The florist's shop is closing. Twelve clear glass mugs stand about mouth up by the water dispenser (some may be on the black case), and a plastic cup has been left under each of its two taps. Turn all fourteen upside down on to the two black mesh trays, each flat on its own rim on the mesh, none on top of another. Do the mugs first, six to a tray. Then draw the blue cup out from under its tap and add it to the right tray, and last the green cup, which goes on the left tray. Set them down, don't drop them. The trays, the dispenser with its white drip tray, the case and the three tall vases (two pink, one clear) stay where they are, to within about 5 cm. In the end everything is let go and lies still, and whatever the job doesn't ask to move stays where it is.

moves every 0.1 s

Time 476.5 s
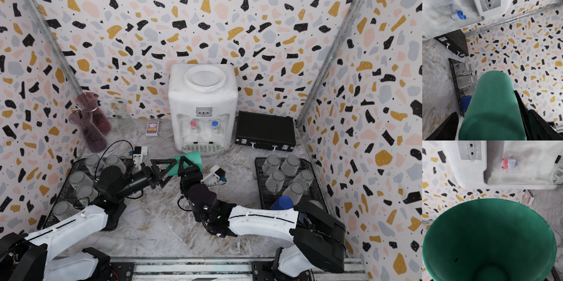C550 R480655359461510591502599490069 L474654353585493553503402481076

L501500500502500501461
L500500500502500501477
L501500500502500501483
L501500500502500501483
L500500500502500501483
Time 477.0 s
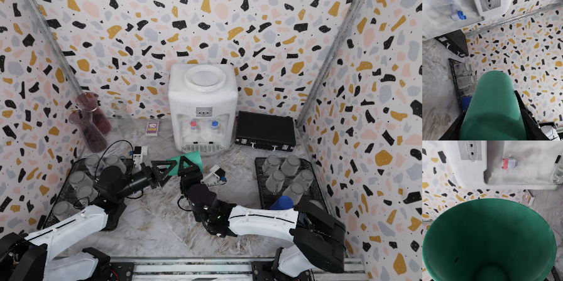C550 R480655359461510591502599490069 L474654353585493553503402481062

R500500500500500500531
R501500499500500500531
R503500496500501500522 L494501494501502501490
R505500492 L487502487500503500490
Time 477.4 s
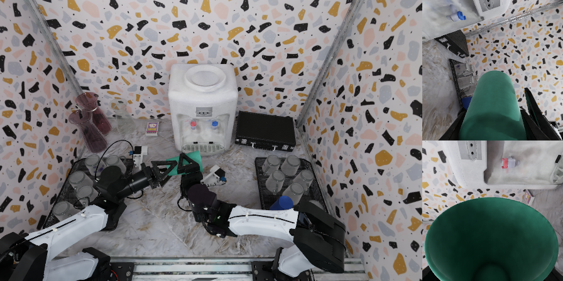C550 R480655359460510591501600490098 L474654353585492552504402480062

R511500482500502499500 L472505490498499504490
R519501474500504499500 L459510494495494509490
R523506468499504498500 L447518517490483521490
R524509468498505496500 L442525536485475531490
